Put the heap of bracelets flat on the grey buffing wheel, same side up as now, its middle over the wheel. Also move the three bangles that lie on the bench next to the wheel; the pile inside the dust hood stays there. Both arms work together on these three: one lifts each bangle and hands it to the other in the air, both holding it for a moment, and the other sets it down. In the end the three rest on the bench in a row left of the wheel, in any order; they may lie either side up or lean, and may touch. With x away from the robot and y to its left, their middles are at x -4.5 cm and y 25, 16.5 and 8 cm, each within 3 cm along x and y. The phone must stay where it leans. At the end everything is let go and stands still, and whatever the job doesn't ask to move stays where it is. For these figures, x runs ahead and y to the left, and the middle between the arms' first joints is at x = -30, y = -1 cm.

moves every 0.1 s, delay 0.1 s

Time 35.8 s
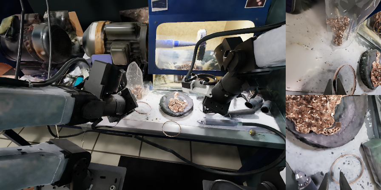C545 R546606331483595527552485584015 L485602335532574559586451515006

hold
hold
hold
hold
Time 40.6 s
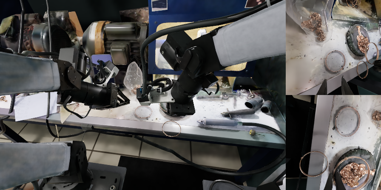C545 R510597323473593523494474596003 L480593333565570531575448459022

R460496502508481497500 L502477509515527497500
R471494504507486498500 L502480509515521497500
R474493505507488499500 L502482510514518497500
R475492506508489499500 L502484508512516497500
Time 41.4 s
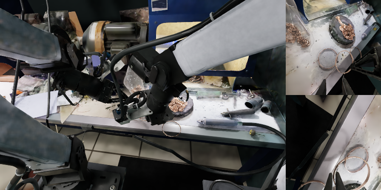C545 R497601319472594519467472590003 L481590333574566514555453430022

R490485507505498501500 L507495508504503497500
R492485506504499501500 L508497508503502497500
R493486505504499501500 L510498505502502497500
R493485506504499501500 L511499503501501497500
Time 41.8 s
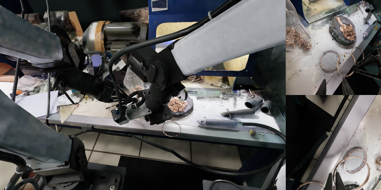C545 R496601319472594519466472590003 L482590335574566514553456427022

R493485506504499501500 L509499501500500497500
R492485506504499502500 L507499499498500497500
R492485507505499502500 L505497499498500497500
R492485507505499502500 L505497500499500497500
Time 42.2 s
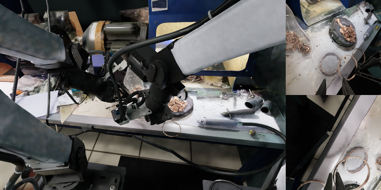C545 R497601319473594518465473590003 L483591335574566514553457427022

R492486507505499502500 L505497500499500497500
R493487506504499502500 L505497500499500497500
R496490503503500501500 L504497500499500497500
R498493502 L502498500
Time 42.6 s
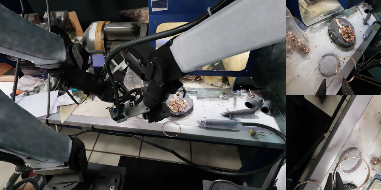C545 R495598321471594520465470589003 L484591335575565514552455427022

R499495501 L501498501
R500498501
hold
hold
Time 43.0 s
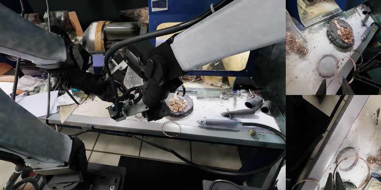C545 R495597321471593522465468588003 L484590335576564514551454427022

hold
L504504501
L508508501
L510511498
L506510494496499500500
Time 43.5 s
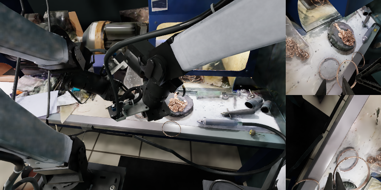C545 R495597321471593522465468588003 L486591336576563515550457425022

L504509495496498500500
L504509496
L506510495
L506510495
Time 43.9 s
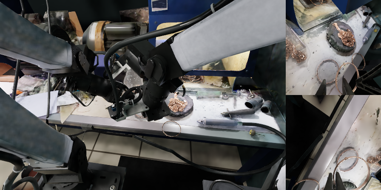C545 R495597321471593522465468588003 L488593336577562515550456426022

L505511496
L503510496
L501508496
L499506496
